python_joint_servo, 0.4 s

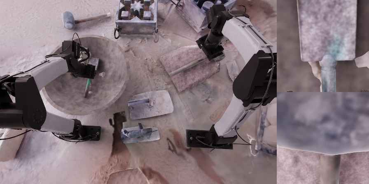R joints 6 120 99 -65 10 67, 418 -295 119, 8 -17 -98, -88 -47 1, 72. L joints 2 95 49 -31 2 6, 312 315 52, 23 -2 -97, -8 -100 0, 67. Camera 19 12 762, 27 3 -96, 5 -100 -2
right.servo_j([0.106, 2.090, 1.719, -1.133, 0.176, 1.176])
right.gripper.move(0.072)
left.servo_j([0.030, 1.652, 0.861, -0.548, 0.032, 0.113])
left.gripper.move(0.067)

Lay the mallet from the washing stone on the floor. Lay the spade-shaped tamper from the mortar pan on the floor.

right.servo_j([0.086, 2.094, 1.638, -1.064, 0.175, 1.155])
right.gripper.move(0.071)
left.servo_j([0.030, 1.705, 0.831, -0.472, 0.031, 0.111])
